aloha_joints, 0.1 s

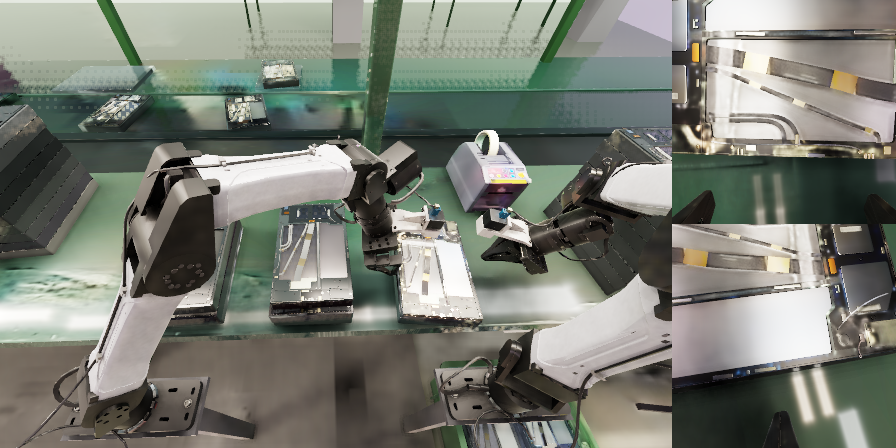R joints -33 90 53 -62 -33 -112, 237 -351 70, 19 52 -83, 97 -25 6, 0. L joints -57 130 113 -55 13 37, 250 -143 79, -3 -38 -93, -99 10 -1, 94. Camera -71 -17 557, 64 -3 -77, -3 -100 1
[-0.989, 2.274, 1.981, -0.966, 0.233, 0.642, 0.99, -0.570, 1.572, 0.933, -1.079, -0.573, -1.949, 0.00]

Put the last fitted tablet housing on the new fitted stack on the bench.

[-0.993, 2.284, 1.985, -0.965, 0.226, 0.630, 1.00, -0.567, 1.593, 0.921, -1.108, -0.589, -1.950, 0.00]
